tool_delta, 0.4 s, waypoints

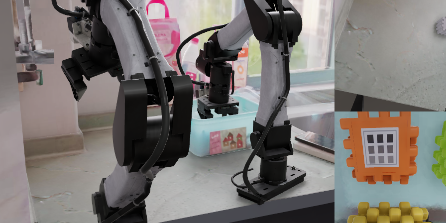R 139 497 1390, -4 100 8, 91 0 42, 54. L -130 253 954, -20 79 58, 80 -20 56, 92. Camera 558, 0 30 95, 100 0 0

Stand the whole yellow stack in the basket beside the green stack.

R497549493501503498490 L500500500500500500500
